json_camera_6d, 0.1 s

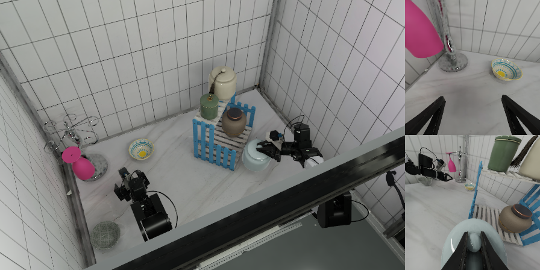R 244 52 1372, -93 -4 38, 24 -84 49, 22. L -328 193 1403, -53 -40 75, 80 -53 28, 93. Camera 1333, 0 -62 -79
{"right": {"position": [0.244, 0.052, 1.372], "rotation": [-0.297, -0.547, -0.783, 0.237, -0.836, 0.495], "gripper": 0.022}, "left": {"position": [-0.328, 0.193, 1.403], "rotation": [-0.278, -0.748, -0.603, 0.802, -0.526, 0.283], "gripper": 0.093}}

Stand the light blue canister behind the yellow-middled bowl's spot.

{"right": {"position": [0.226, 0.100, 1.357], "rotation": [-0.298, -0.656, -0.693, 0.241, -0.754, 0.611], "gripper": 0.019}, "left": {"position": [-0.328, 0.193, 1.403], "rotation": [-0.278, -0.748, -0.603, 0.802, -0.526, 0.283], "gripper": 0.093}}
